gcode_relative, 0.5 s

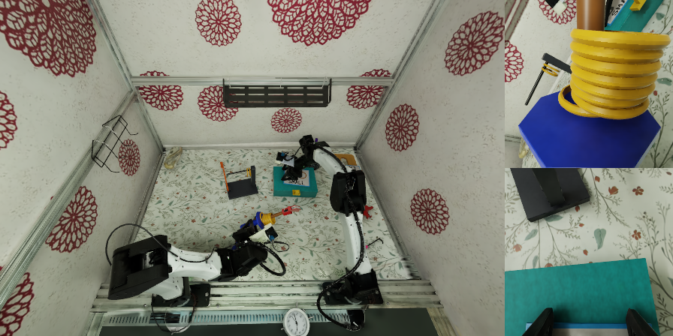R 509 -111 75, 10 60 -79, 99 -16 1, 59. L 217 53 129, 93 -20 -31, -36 -53 -77, 19. Camera -127 54 885, 64 -1 -77, -1 -100 0

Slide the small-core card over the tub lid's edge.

T1 G91 G1 X0.1 Y0.3 Z-3.2 A0.1 B0.0 C0.1 S59.5
T2 G91 G1 X0.0 Y0.0 Z0.0 A0.0 B0.0 C0.0 S0.0
